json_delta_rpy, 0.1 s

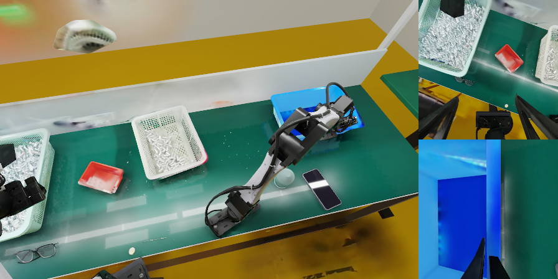R 69 -745 79, 5 -50 -86, -90 36 -26, 4. L 272 272 310, 44 -1 -90, 0 -100 1, 92. Camera -115 -46 851, 45 -28 -85, -53 -85 0

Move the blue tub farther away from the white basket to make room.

{"right": {"position": {"x": 0.0, "y": 0.4, "z": 0.7}, "grip": 0.00}}
